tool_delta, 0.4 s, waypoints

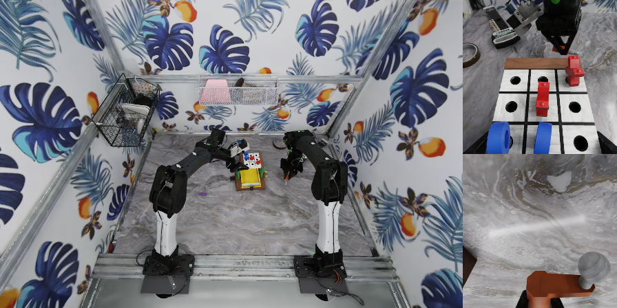R 282 824 519, -8 97 -22, 97 2 -23, 17. L 67 735 554, 86 50 7, 8 0 -100, 79. Camera 907, 0 78 63, 100 0 0

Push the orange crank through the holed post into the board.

R514496480515497560486 L500500500500500500487
